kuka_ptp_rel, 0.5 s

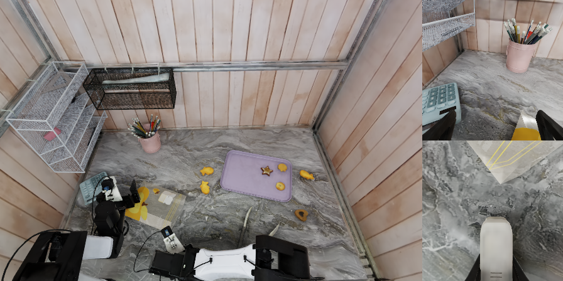R joints 80 113 70 -24 22 44, 137 105 28, 42 28 -86, 51 -86 -2, 27. L joints 0 89 13 65 -9 -5, 370 328 115, 97 15 -19, 16 -99 5, 93. Camera -61 -26 894, 64 0 -77, -2 -100 -2

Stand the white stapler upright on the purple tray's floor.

R: PTP_REL {A1 0.07, A2 -1.76, A3 0.41, A4 -0.31, A5 0.03, A6 0.17}
R: GRIP(21.4)
